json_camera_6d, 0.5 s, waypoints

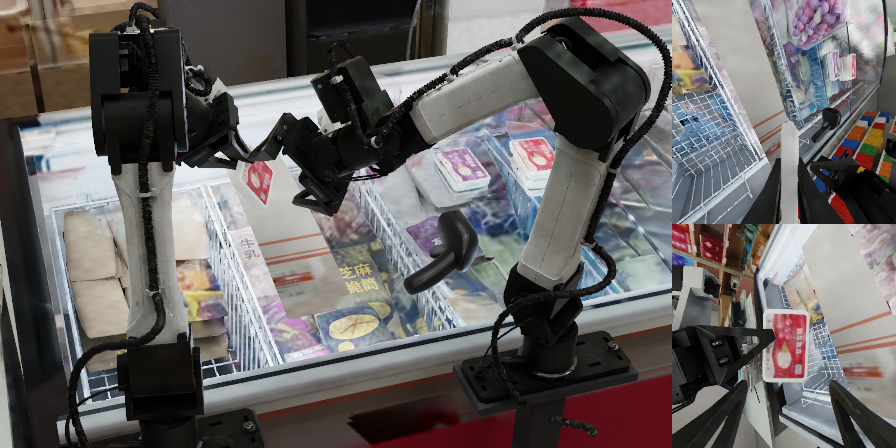R -76 -63 1462, -68 22 70, 64 64 43, 84. L -129 -89 1509, 58 44 68, 80 -46 -39, 15. Camera 1351, 0 -82 -58
{"right": {"position": [-0.076, -0.063, 1.462], "rotation": [0.350, -0.739, 0.575, 0.640, 0.637, 0.429], "gripper": 0.084}, "left": {"position": [-0.129, -0.089, 1.509], "rotation": [-0.140, -0.773, 0.619, 0.801, -0.456, -0.389], "gripper": 0.015}}

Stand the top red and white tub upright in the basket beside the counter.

{"right": {"position": [-0.001, -0.061, 1.496], "rotation": [0.211, -0.788, 0.578, 0.795, 0.482, 0.368], "gripper": 0.086}, "left": {"position": [-0.149, -0.076, 1.511], "rotation": [0.083, -0.813, 0.577, 0.834, -0.260, -0.486], "gripper": 0.012}}
